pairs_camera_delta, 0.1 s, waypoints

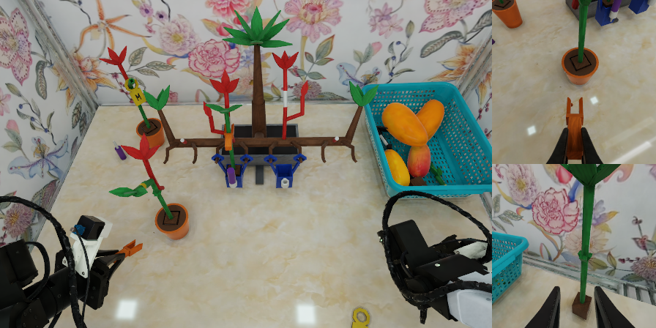R 447 164 554, 95 -20 24, 31 75 -58, 29. L -249 179 597, 38 -18 91, 89 35 -31, 13. Camera 710, -5 -59 -80

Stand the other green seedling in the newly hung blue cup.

R: position x=+10 y=+2 z=-6 rotation rx=-1.2 ry=+2.3 rz=+1.2 grip=-1 | L: position x=-1 y=+0 z=+0 rotation rx=-0.1 ry=-0.1 rz=-0.3 grip=-13
